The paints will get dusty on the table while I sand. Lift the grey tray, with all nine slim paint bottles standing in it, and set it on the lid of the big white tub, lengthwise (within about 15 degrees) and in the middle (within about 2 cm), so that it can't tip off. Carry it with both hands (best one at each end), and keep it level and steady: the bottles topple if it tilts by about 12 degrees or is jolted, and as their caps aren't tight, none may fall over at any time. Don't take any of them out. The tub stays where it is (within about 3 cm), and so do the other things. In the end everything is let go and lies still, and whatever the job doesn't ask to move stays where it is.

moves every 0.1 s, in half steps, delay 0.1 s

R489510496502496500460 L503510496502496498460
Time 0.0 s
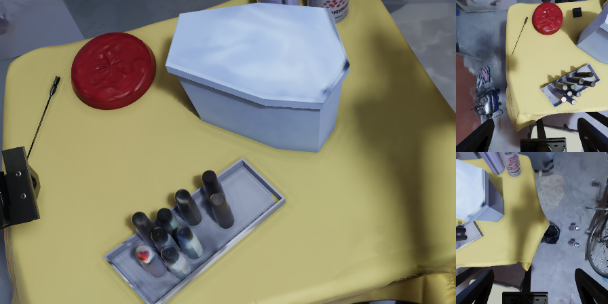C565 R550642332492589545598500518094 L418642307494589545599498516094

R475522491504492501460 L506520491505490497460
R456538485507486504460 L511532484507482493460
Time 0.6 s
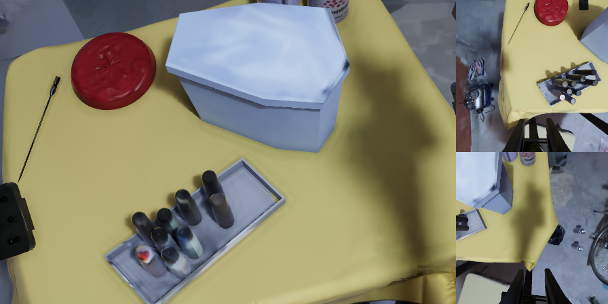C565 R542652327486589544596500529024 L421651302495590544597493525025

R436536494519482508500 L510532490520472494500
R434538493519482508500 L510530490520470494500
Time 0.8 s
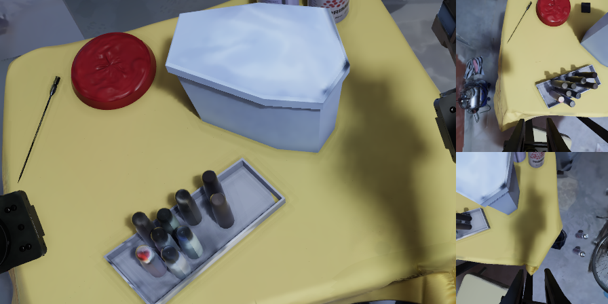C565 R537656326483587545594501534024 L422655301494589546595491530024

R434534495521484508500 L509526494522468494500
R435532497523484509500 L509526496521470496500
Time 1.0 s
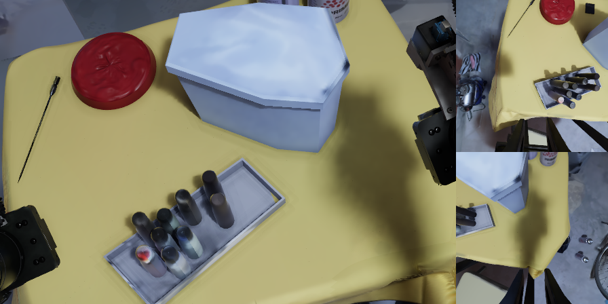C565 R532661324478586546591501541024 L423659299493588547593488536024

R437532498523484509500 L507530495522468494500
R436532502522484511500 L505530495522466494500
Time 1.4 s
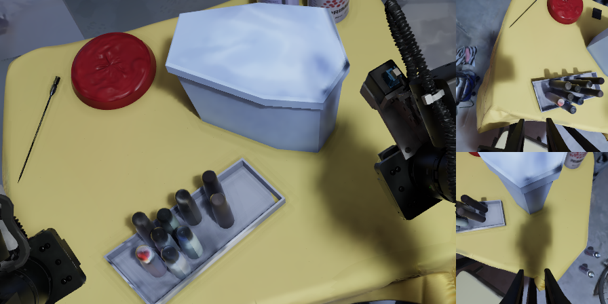C565 R522671320470583547585501552024 L426668295490586550587483547024

R429528507524486511500 L503530496522466494500
R431524507524486511500 L500530498522466494500
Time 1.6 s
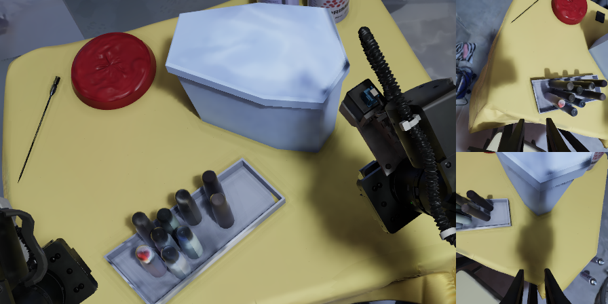C565 R516675319467582547582501557024 L428672294488585552583480552024

R433520511522486511500 L500530502519466496500
R436514516522490512500 L499526506519468496500
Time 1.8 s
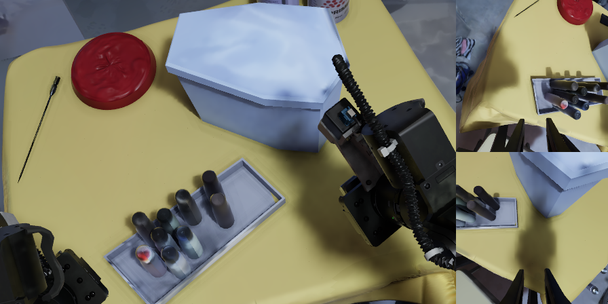C565 R511680317463580547579500562024 L429676292486584553579477557024

R440512517520492512500 L496520507519470496500
R448514516517494509500 L493514507519472498500
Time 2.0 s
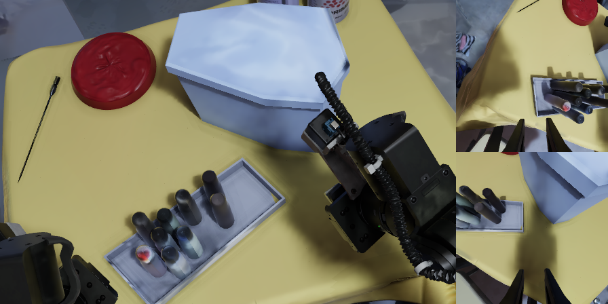C565 R506682317459578548576499565024 L430680292485583554575475561024

R462506517513496509500 L492502509516478499500
R468500518511500506500 L492500511514484501500
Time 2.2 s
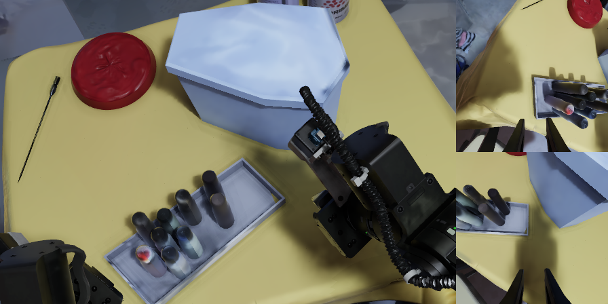C565 R503684317457576548574498567024 L430682291483582554572473564024

R472500517509502506500 L491500513512490502500
R473504511507502505500 L494502511510492502500
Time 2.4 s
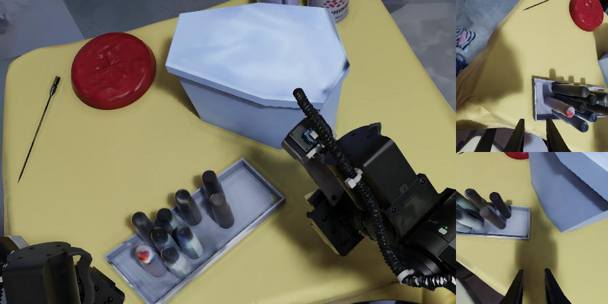C565 R501685318456575549573498568024 L430683291482582555570472566024

R478506510506504503500 L496500511510494502500
R480504510506504503500 L496496511509496504500
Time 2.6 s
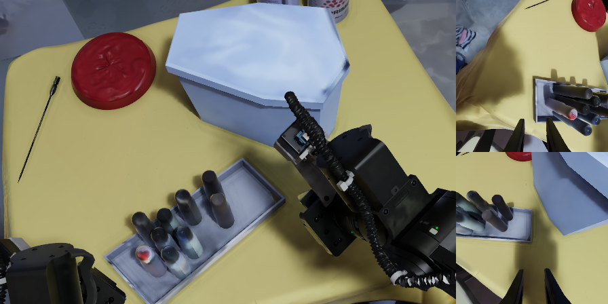C565 R499685318456575550573498568024 L430685292481581555569471566024

R480504510506504503500 L494498511509496504500
R480504510506504503500 L494498511509496504500
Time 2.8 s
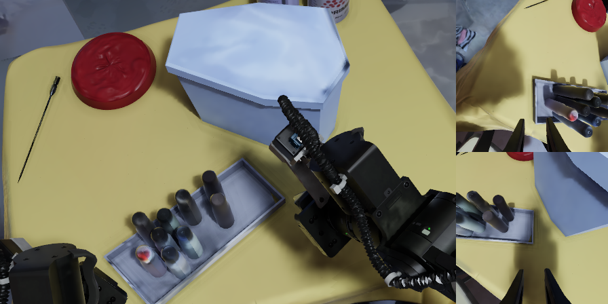C565 R497686319456575550573498568024 L430686292481581555569471566024

R484502509506504503500 L494498509509496504500
R490500508504504503500 L494492509509496504500
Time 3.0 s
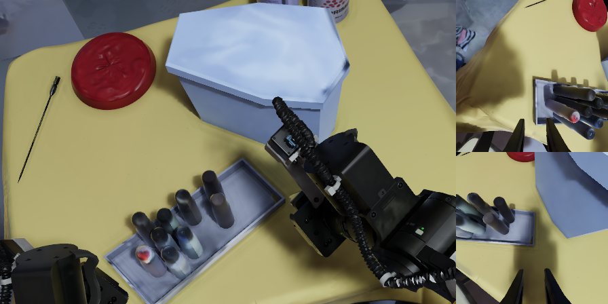C565 R496687319455574550573498569024 L430686292481581555569471566024

R495498507504504503500 L496488509509496504500
R497498506 L496486509507496504500
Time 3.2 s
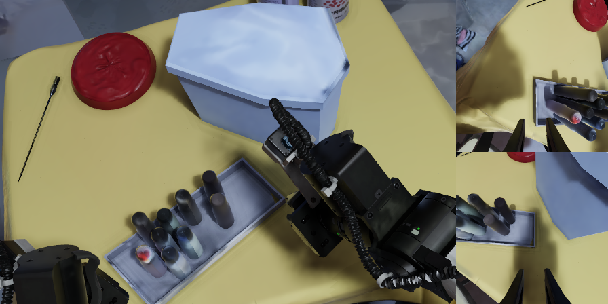C565 R496687319455574550573498568024 L430687292481581555569471566024

R497498506 L495488507507496504500
R497498506 L493488507507496504500
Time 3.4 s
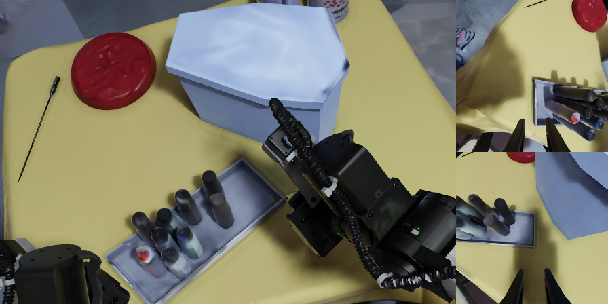C565 R496687319455574550573498568024 L430687292481581556569471566024

R497500504 L495488505506498501500
L497492504
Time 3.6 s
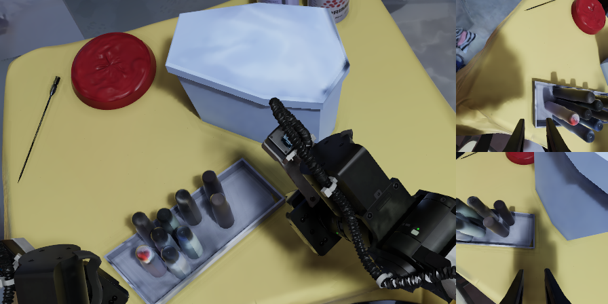C565 R496686319455573551574497568024 L430686293480580557569470567024

L498496502
L498496502
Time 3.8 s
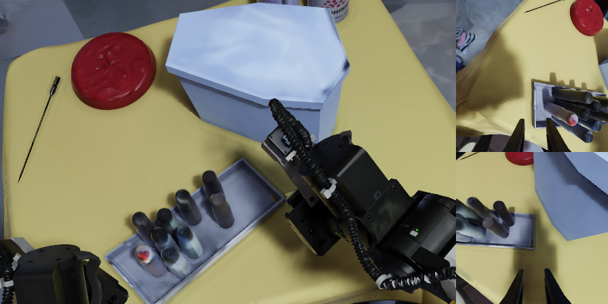C565 R495687320455573552574497567024 L430686293479579557568470566024

hold
hold
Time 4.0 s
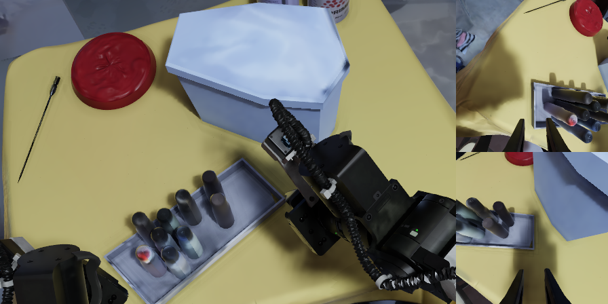C565 R495687320456573552574497567024 L430686293479579558568470566024

hold
R489524514 L508520510
R476546530 L515542517
R479542526 L513542515
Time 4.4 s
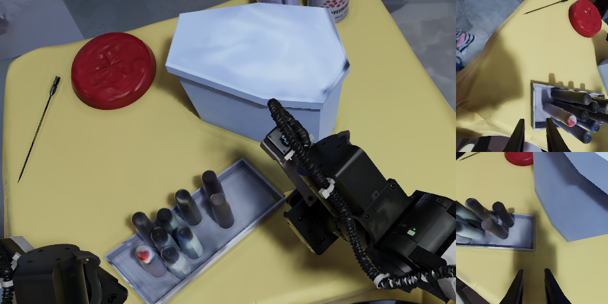C565 R495689320456573552574497567024 L430686294479578559569469566024

R475540534 L515552515
R467534542507498507500 L514556521502496500500
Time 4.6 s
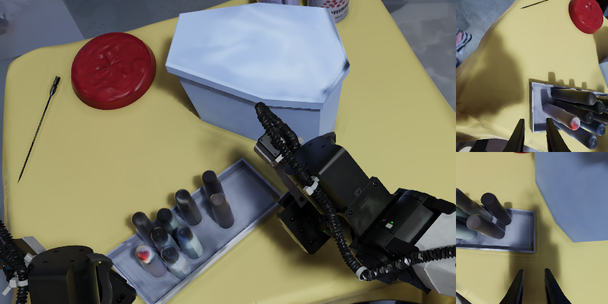C565 R493695322458576550574497567024 L431690295480578559569469565024

R465538544507498505500 L515560519
R467544542505498505500 L513562519
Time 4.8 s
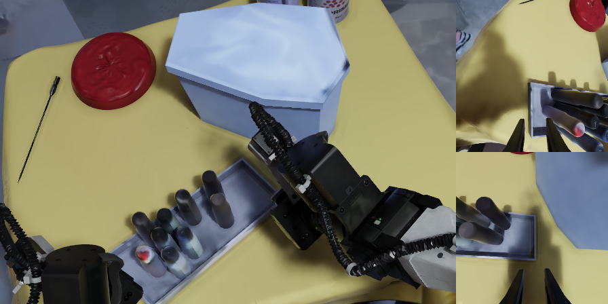C565 R490700325458576550574497567024 L433696296480579558569469565024

R470534541507498507500 L510550520504494499500
R472528541507498507500 L510548520504496499500
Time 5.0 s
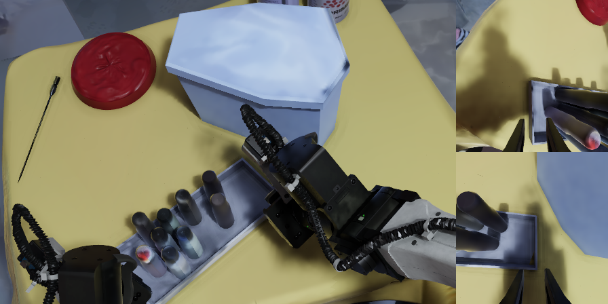C565 R489703326458576550574497567024 L433699297480579558569469566024

R476522538507498507500 L509542516
R479514535507498505500 L507534514
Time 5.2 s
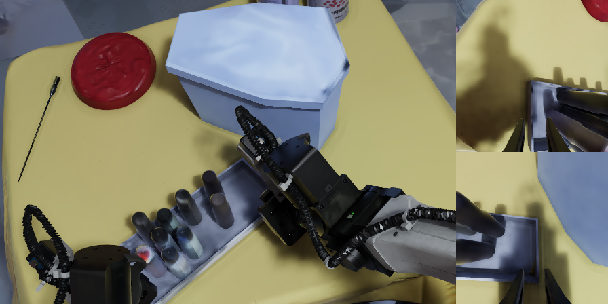C565 R487707328458576550574497567024 L434703298480579558568469566024

R479508533507498505500 L508526512
R482504529505498505500 L507524507
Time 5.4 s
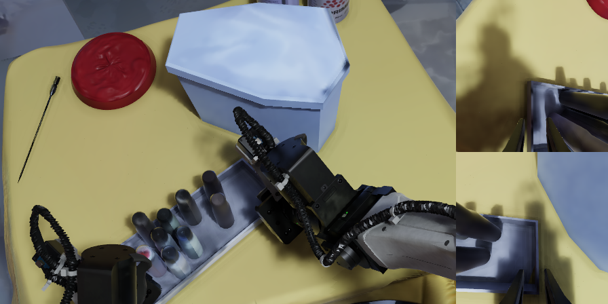C565 R486710330458575550574497567024 L435706299480579558568469567024

R482500529505498505500 L505522505
R482494529505498505500 L504524501
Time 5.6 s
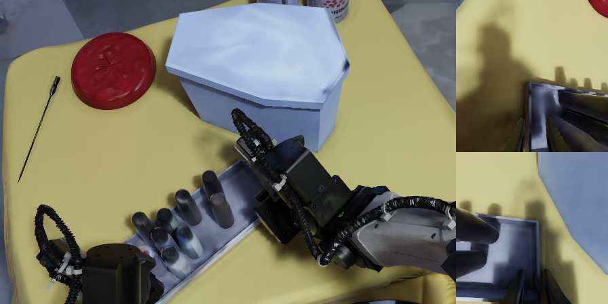C565 R485712330458575551574497567024 L435707300480579558568468566024

R484496529505498505500 L504524499
R484498528503498505500 L504526499
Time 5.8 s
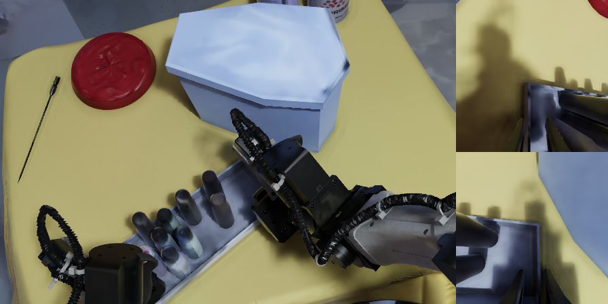C565 R484713331457575551574497567024 L435708300480578559568468566024

R487498526 L505524497
R490496520 L503520494
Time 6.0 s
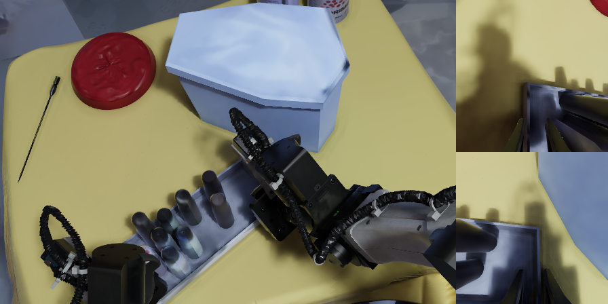C565 R483713332457574552575497567024 L436709301480578559568468566024

R493494517 L501514494
R495494515 L500512492
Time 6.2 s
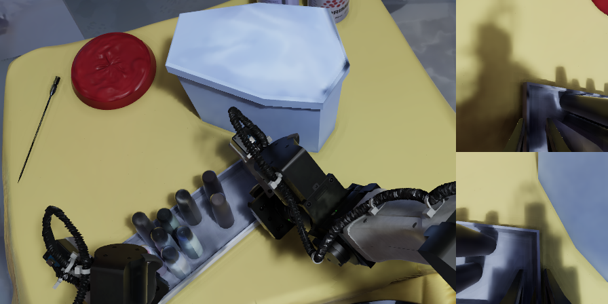C565 R483713333456573552575497567024 L436709301480578559568467566024

R495494515 L500514492
R495494513 L500514492
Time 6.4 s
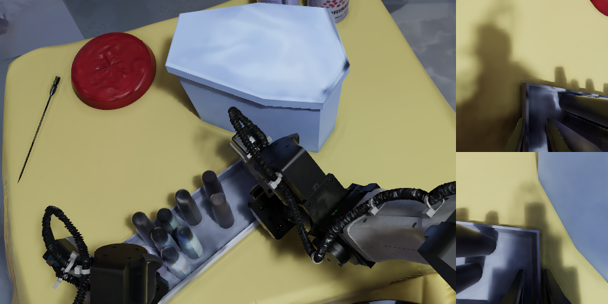C565 R483713333456573552575497567024 L436709301480578559567467566024

R495494513 L500512492
R496494511 L501508494
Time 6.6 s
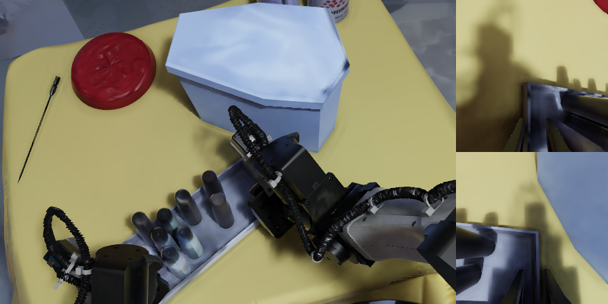C565 R483713333457573552575497566024 L436710300479578559568468566024

R497496506 L501504496
R496498499 L500502498
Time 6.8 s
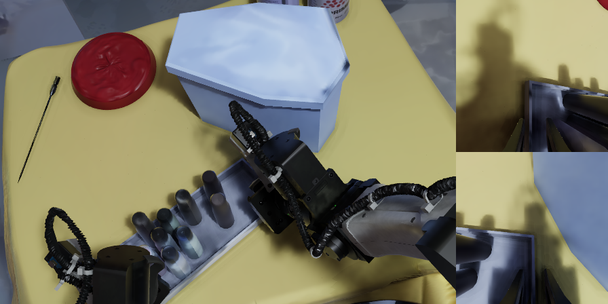C565 R483713335457573553575497566024 L436711300479579558568468567024

R498500498
hold
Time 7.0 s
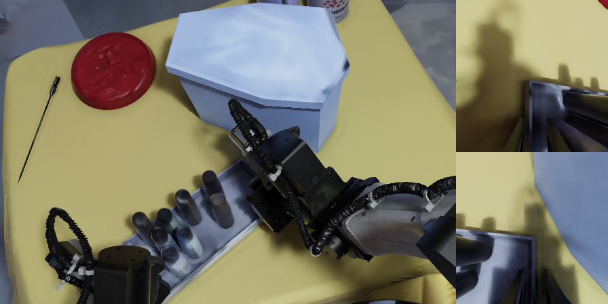C565 R483713335456573553575497567024 L436711300479579558568469567024

hold
hold
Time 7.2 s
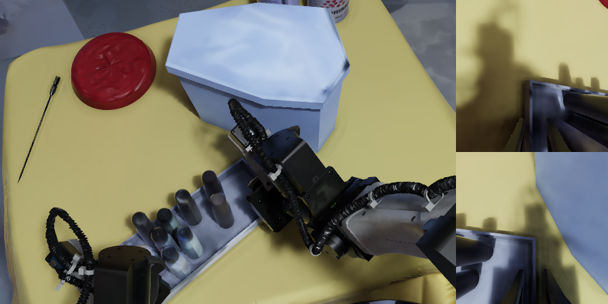C565 R482712335455573553574497567024 L436711300479579558568469567024

hold
hold
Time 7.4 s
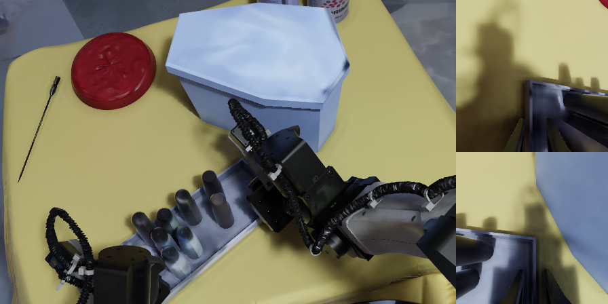C565 R482713335456573552574497567024 L436711300479579558568469567024

hold
hold
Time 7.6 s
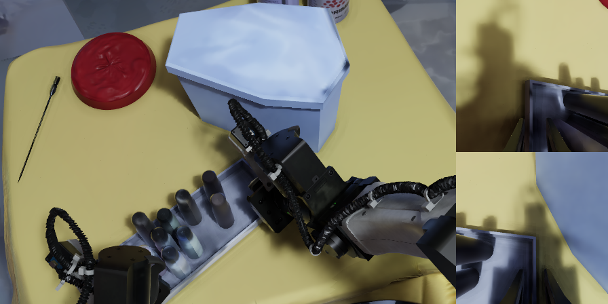C565 R483713335456573552574497567024 L436711300479579558568469567024

hold
L497502493
L494502491
R500498500500500500494 L494502491500500500494
R500498500500500500494 L496502491500500500494
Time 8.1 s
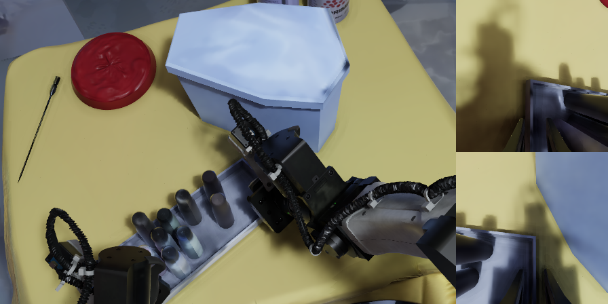C565 R483713335456573552574497567023 L436711300479579558568469567023

R500498500500500500493 L495502493500500500495
L495502493
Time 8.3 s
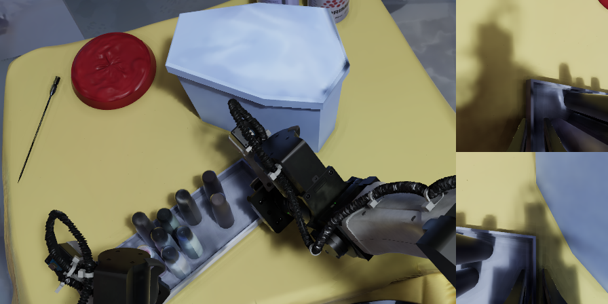C565 R483713335456573552574497567017 L436711300479578558568468567018

L495502493
L497500495
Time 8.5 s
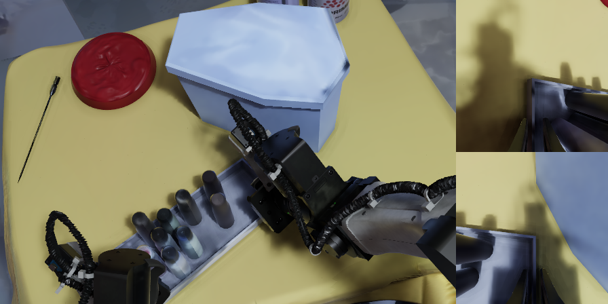C565 R483713335456573552574497567015 L436711299479578559568468566018

L497500495
L499502496
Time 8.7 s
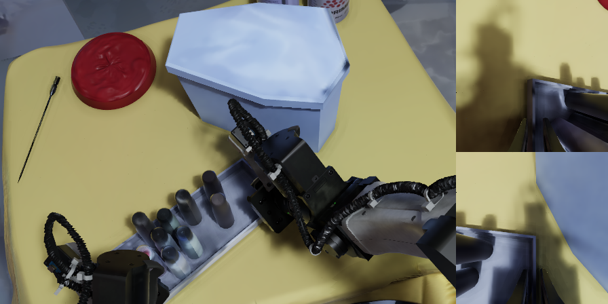C565 R483713335456573552574497567015 L435711299479578559567468567018

R500498500502500500495 L498502498498502502494
R498498500502500500495 L500502498498502500494
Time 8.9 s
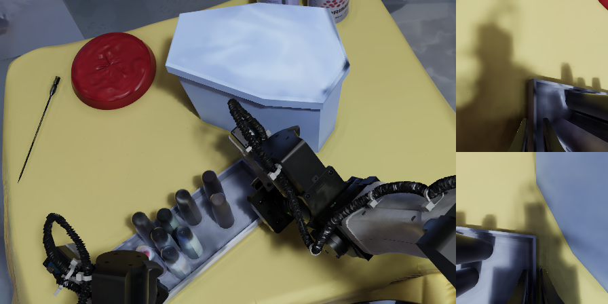C565 R483713335456573552574497567014 L435711299479578559567468567016

R500498502502500500493 L500502498498502500492
R500498500502500500494 L502502500498502500493
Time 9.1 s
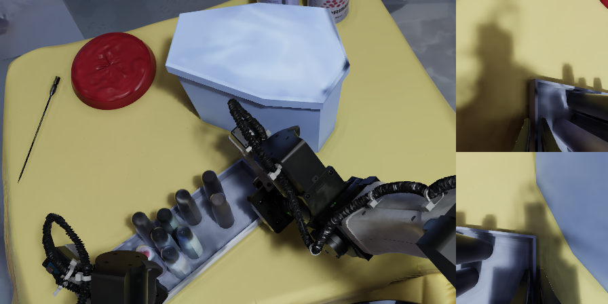C565 R483713335456573552574497567009 L435711299478578558567469567011

R500498500502500500495 L504500501500502500495
L504500501500502500495
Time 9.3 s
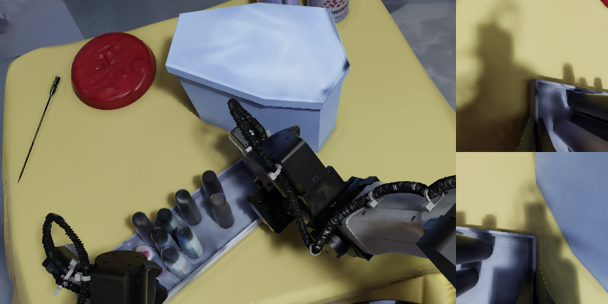C565 R483713335456573552574497567003 L435711299479578558568469567006

L502500500500502500495
L502500500500500498495
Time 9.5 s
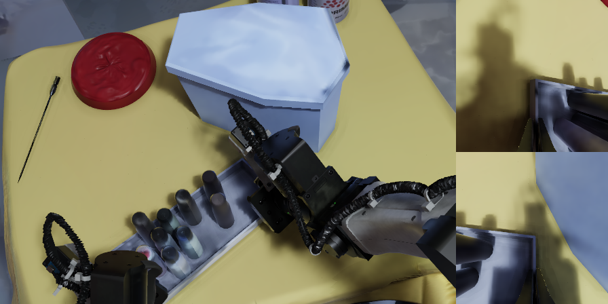C565 R483713335456573552574497567003 L435711299479578558568469567006

R500498500502500500504 L502500500500500498504
hold
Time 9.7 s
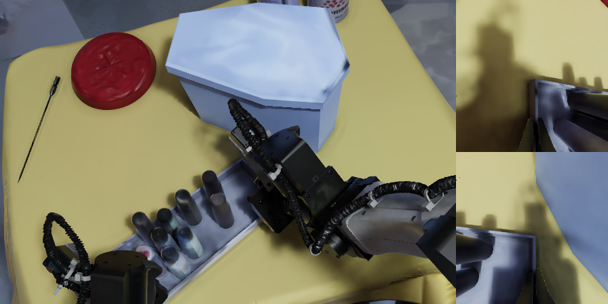C565 R483713335456573552574497567003 L435711299479579558568469567006

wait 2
R495490503504498503500 L504492509505500497500
R490482508505498505500 L505482517509500498500
R486460511509500508500 L505456527515500497500
R483436515512502511500 L507432536521502496500
R488410510512504513500 L507404536523504496500
R492384509514508513500 L506376540523508496500
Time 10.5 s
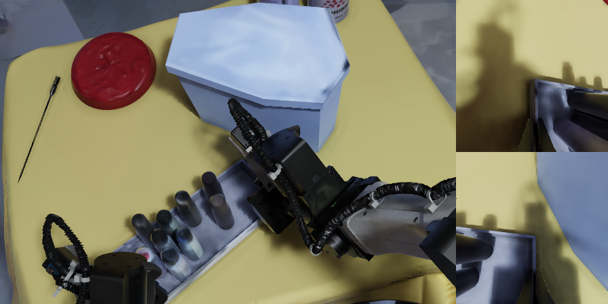C565 R483712334456574551574498567003 L435710298479579558568469567006

R495358507514512513500 L502346539525510499500
R498348502513514509500 L501330539524512501500
